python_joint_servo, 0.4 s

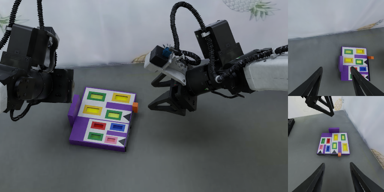R joints 27 100 55 -5 -40 -35, 319 -27 105, 15 80 -58, 98 -20 -3, 59. L joints -21 81 51 -24 -2 -10, 344 188 127, 58 -17 -80, -19 -98 7, 66. Camera -183 35 808, 58 -4 -81, -7 -100 0
right.servo_j([0.468, 1.745, 0.961, -0.080, -0.704, -0.612])
right.gripper.move(0.059)
left.servo_j([-0.359, 1.408, 0.896, -0.416, -0.037, -0.179])
left.gripper.move(0.066)

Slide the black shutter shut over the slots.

right.servo_j([0.454, 1.702, 0.960, -0.121, -0.702, -0.635])
right.gripper.move(0.060)
left.servo_j([-0.315, 1.387, 0.888, -0.528, -0.070, -0.107])
left.gripper.move(0.067)
